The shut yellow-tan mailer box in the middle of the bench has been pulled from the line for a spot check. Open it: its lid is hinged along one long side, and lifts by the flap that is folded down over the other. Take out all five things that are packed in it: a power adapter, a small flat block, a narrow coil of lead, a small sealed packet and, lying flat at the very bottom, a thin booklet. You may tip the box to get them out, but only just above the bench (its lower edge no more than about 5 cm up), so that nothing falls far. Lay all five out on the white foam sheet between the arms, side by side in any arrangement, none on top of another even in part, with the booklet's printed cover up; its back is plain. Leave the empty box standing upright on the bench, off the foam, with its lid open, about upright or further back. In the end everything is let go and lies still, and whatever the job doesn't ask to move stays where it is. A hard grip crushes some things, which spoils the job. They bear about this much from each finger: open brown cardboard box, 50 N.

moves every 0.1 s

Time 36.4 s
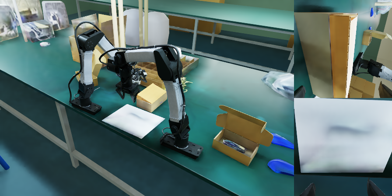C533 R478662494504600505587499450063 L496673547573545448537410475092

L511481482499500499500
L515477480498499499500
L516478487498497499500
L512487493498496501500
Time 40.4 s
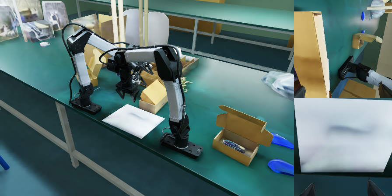C533 R478662494504600505587499450063 L505655538576546454538411474092

L491522502496500502500
L491524502496499503500
L491525502496499503500
L492522501496500504500
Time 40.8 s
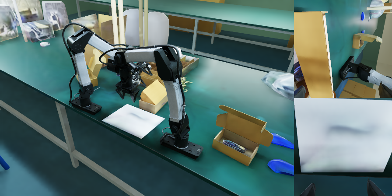C533 R478662494504600505587499450063 L504657538577544454536410474092

L493519501496500504500
L494517500496500504500
L494516500496499504500
L494516500496499504500
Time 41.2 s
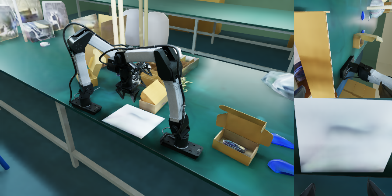C533 R478662494504600505587499450063 L504658539577544454536410475092

L494516500497499504500
L496512500497499503500
L498506500
L499503500
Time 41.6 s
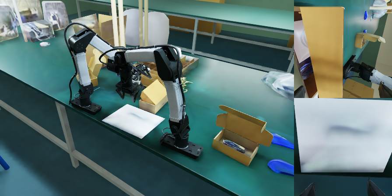C533 R478662494504600505587499450063 L502662539576545453539411477092

hold
hold
hold
hold
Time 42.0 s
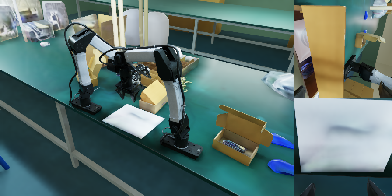C533 R478662494504600505587499450063 L502662538576545453539411477092

hold
L511505493
L521510486
L526517480
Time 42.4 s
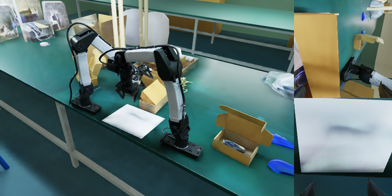C533 R478662494504600505587499450063 L507663537577543453535410476092

L527521478499498505500
L520507484500497507500
L514492489501497508500
L516474494505498506500
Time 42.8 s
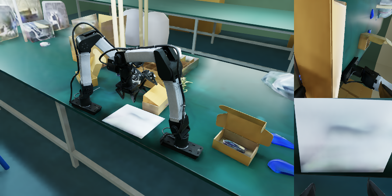C533 R478662494504600505587499450063 L510668531572550452546414480092

L523462497509498504500
L527456494512500503500
L530454492514500503500
L536458488515500503500
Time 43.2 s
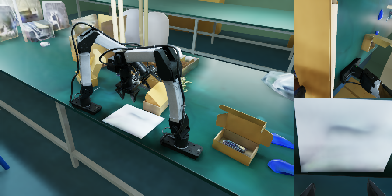C533 R478662494504600505587499450063 L516659528565561455557422474092

L540466486515500504500
L544481485514499506500
L544491484513498508500
L537495486511498506500
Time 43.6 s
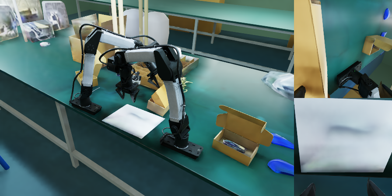C533 R478662494504600505587499450063 L528653522557571460563430465092

L536499485510498505500
L537502484509498506500
L535503485509498505500
L530507487509498504500
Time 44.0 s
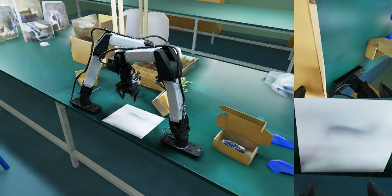C533 R478662494504600505587499450063 L538655516551578463568438461092

L524508491508498503500
L516504495507498501500
L509501499506498500500
L505501502505498501500
